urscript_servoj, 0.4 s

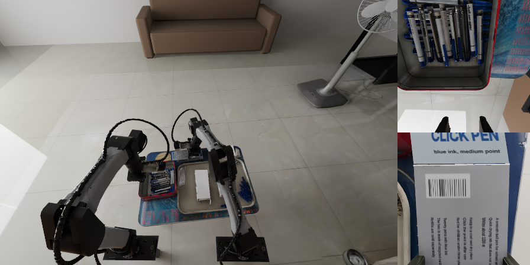R joints 21 149 134 -72 -20 -79, 452 9 25, -9 34 -94, 98 19 -2, 60. L joints -7 85 75 -81 0 73, 242 203 162, -1 0 -100, -99 -17 1, 30. Camera -53 -47 824, 64 0 -76, 1 -100 1
servoj([0.3727, 2.5984, 2.3356, -1.2628, -0.3496, -1.3709]) # right
rq_move(92) # right
servoj([-0.1195, 1.4749, 1.3016, -1.4096, -0.0025, 1.2818]) # left
rq_move(173) # left

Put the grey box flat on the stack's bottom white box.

servoj([0.3649, 2.5950, 2.4690, -1.3921, -0.3462, -1.3793]) # right
rq_move(105) # right
rq_move(172) # left
